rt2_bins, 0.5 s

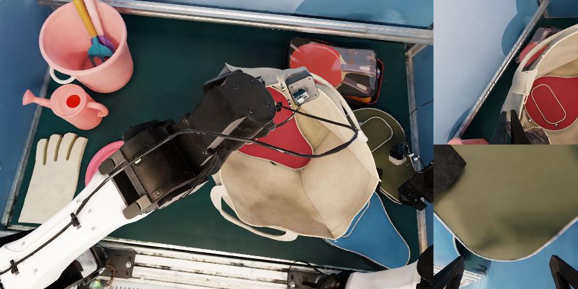R 277 -516 72, -17 -15 -97, 67 -74 0, 97. L 367 -38 387, 79 -37 -49, -61 -55 -57, 6. Camera 150 7 803, 25 2 -97, 11 -99 1

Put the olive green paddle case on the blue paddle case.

0 127 128 121 128 128 127 1 128 128 128 128 128 128 255
